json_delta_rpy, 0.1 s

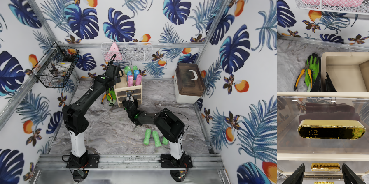R 416 12 134, 94 16 -30, 17 -98 2, 67. L 521 129 274, 81 15 -57, 18 -98 -1, 8. Camera -116 -58 886, 62 0 -78, 0 -100 0

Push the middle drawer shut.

{"right": {"position": {"x": -13.2, "y": -3.4, "z": -5.8}, "rotation": {"roll": -0.4, "pitch": 0.3, "yaw": 0.0}, "grip": 0.72}, "left": {"grip": 0.00}}
